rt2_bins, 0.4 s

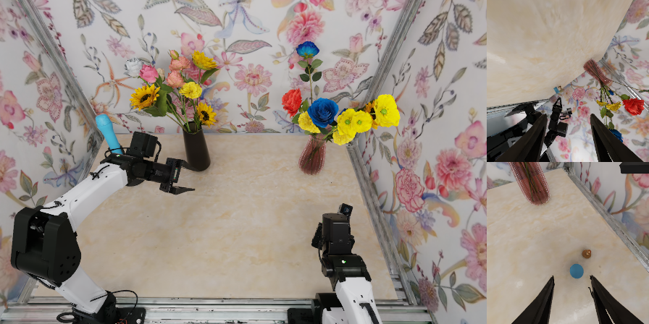R 224 -350 105, 67 -28 -69, -41 -91 -3, 54. L 362 83 193, 20 -79 -59, 80 -21 56, 59. Camera -136 -82 870, 65 1 -76, 0 -100 0

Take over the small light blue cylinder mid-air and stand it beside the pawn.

0 128 128 126 127 128 128 107 128 128 128 128 128 128 92
